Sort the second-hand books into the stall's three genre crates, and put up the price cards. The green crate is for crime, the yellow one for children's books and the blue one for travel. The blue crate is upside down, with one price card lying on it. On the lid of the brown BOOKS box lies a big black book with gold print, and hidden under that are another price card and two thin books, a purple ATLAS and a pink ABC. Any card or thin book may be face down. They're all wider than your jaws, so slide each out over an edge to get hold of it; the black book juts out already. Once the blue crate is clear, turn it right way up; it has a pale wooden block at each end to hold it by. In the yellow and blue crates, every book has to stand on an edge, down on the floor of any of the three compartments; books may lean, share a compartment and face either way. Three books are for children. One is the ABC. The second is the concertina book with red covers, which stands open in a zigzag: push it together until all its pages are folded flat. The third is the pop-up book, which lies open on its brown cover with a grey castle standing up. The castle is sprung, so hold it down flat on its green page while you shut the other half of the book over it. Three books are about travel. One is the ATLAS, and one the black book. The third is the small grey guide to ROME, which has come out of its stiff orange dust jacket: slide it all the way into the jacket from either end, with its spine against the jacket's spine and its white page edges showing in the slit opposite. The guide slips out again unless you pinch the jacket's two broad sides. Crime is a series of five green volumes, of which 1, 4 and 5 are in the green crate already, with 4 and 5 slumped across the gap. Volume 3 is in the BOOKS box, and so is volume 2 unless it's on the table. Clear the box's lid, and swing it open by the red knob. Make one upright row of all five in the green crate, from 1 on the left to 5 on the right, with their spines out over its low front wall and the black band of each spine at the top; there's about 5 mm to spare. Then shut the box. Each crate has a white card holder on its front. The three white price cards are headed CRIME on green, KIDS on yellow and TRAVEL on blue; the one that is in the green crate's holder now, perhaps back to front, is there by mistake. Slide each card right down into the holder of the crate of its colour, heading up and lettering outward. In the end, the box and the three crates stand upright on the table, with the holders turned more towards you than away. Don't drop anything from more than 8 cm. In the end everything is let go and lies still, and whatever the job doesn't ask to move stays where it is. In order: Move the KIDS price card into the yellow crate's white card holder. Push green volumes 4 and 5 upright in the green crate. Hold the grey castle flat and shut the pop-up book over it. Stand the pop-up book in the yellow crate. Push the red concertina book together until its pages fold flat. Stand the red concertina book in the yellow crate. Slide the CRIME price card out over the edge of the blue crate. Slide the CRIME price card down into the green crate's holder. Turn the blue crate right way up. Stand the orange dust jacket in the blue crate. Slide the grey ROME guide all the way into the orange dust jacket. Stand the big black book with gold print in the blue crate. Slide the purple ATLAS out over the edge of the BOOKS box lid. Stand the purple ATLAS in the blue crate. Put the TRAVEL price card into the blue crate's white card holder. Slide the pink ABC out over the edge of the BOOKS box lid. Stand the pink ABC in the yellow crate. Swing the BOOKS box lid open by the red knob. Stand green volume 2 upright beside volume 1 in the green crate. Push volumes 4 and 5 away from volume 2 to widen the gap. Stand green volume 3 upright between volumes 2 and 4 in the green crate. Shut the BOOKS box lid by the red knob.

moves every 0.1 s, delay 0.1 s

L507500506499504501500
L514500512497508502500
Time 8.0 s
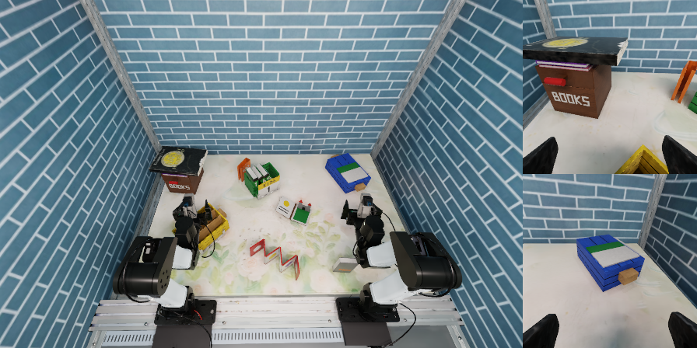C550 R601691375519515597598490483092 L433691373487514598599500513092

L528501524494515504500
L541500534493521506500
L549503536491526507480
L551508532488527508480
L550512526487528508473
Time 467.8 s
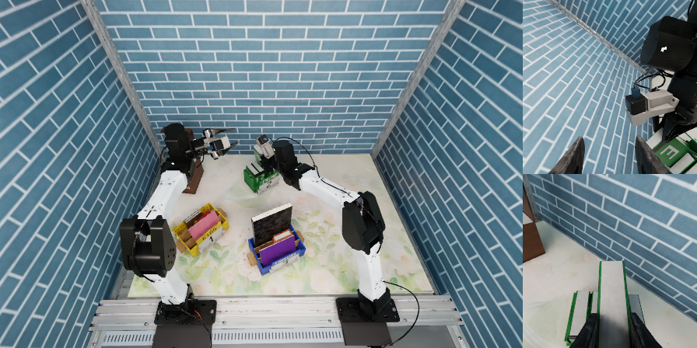C550 R502665417454539580580478556026 L480622395590496542528580447045

R498486506508501502490
R498485506507501502490
R498485506507501502490
R497485506507501502490
R498486506507501502490
R499486506507502502490
R499486506507502502490
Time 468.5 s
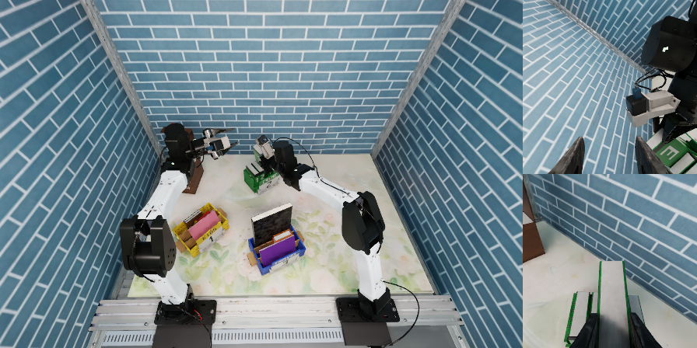C550 R502665417454538580580477556026 L480622395590496542528580447045

R499486505506501502490
R500487504505501502490
R500488502504501502490
R499488501503500502490
R499489500
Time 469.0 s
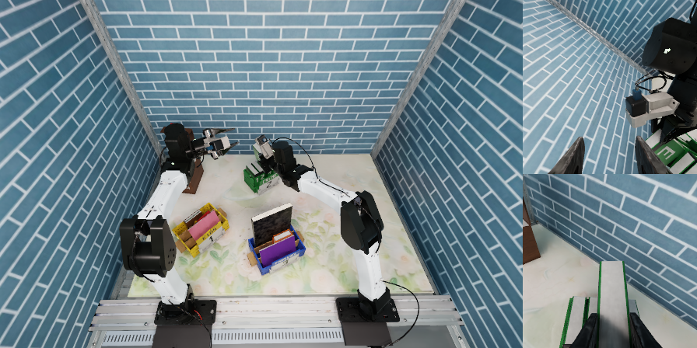C550 R502664418455535582580476554026 L480622395590496542528580447045

R500489500
R499489500
R499489499
R499490499
R499489499
R499490499
R499491499
R499491499
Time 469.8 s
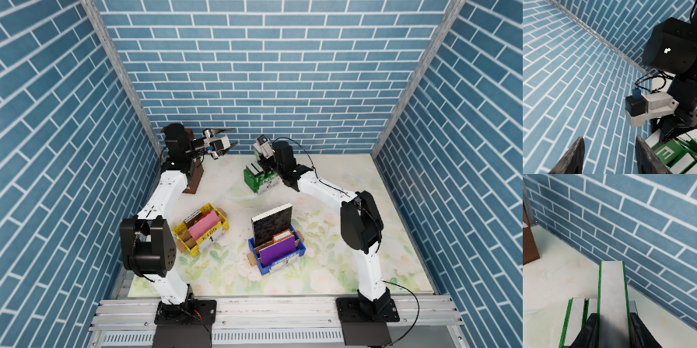C550 R502664418455534583581475554026 L480622395590496542528580447045

R499492499
R500492499
R500492500
R500493500
R500493499
R500493499
R500493499
R500493500
R500493500
R500493500
R500493499
R500495499
R500496499
R500498500
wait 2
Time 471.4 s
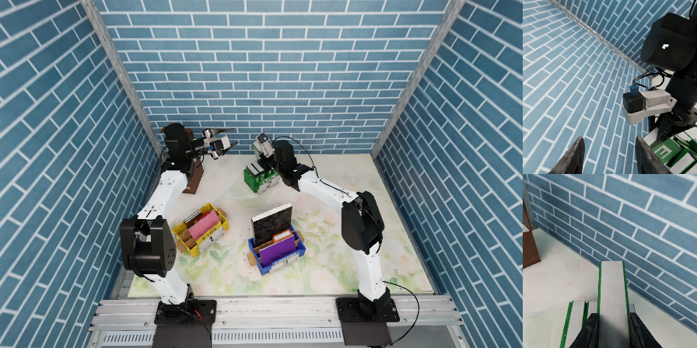C550 R502662418455533583581476554026 L480622395590496542528580447045

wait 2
R500495500 L503507505494500499500
R501487500 L506513511489499499500
R507483505498501501490 L511530523477496499505
R513485509496501502490 L515544532467494499505
R520492514493500504490 L519561538457490500519
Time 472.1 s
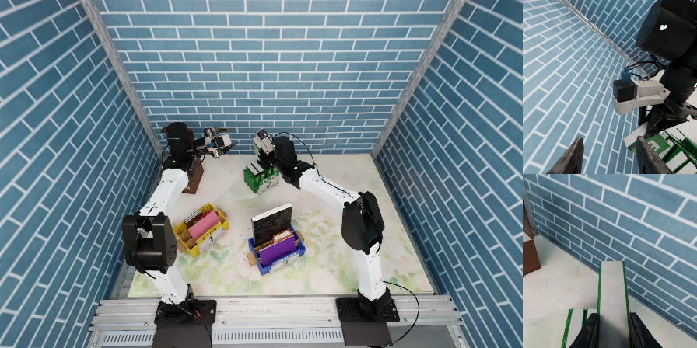C550 R501655419454530583581476554026 L481626400590500544530574439049

R529501520490500506490 L520573539451487502517
R542509528484498511490 L518583535449483505525
R549515533480496515490 L515587530449481508517
R550527533475494518490 L512590522452480512516
R548543531471492518490 L509592516454479516507
